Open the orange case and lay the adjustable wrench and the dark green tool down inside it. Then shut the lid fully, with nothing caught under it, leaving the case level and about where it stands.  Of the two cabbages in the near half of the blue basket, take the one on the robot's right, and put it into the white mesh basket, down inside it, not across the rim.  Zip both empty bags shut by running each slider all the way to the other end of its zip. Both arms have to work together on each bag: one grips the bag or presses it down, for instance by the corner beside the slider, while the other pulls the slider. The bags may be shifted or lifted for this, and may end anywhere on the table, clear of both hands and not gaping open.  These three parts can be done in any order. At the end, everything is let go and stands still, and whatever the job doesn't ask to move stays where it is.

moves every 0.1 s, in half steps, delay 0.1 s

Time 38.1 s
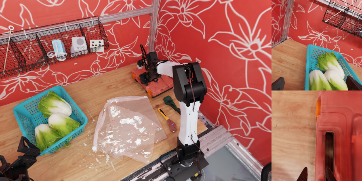C549 R513675422470585543583501556028 L388636304440502580574463557095

R501476516515500495500
R503476515513500498500
R502476511510500500500
R500478510508500500500
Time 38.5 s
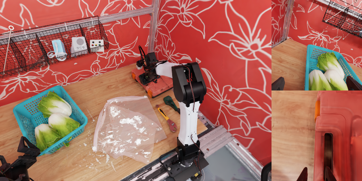C549 R513675423472584546583498555028 L388636304440502580574463557095

R500480508508500500500
R501486506
R499494504
hold
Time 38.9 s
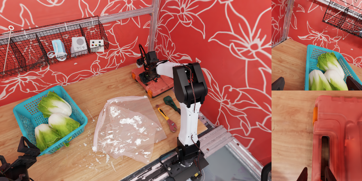C549 R513672424472582549583495555028 L388636304440502580574463557095

hold
R498504498
hold
hold
R498504498
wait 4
R496518509498502500500
R495532517498504500500
R495532517
R492544521
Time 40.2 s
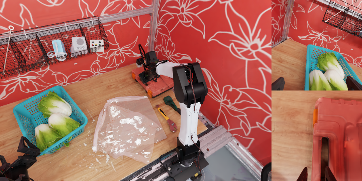C549 R512672425472582550583495555028 L388636304440502580574463557095

R492548523496506501500
R491546525498506502500
R492536523498506502500
R494528521
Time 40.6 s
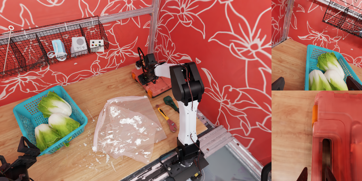C549 R512678426473583549584495554028 L388636304440502580574463557095

R494526519
R495528517
R495532515
R496534511
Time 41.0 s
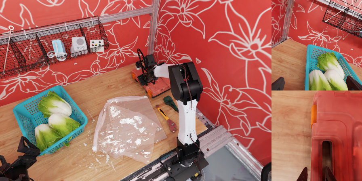C549 R511679427473582550584495554028 L388636304440502580574463557095

R498536510
R499534506
R499534504
R500534500494502499500
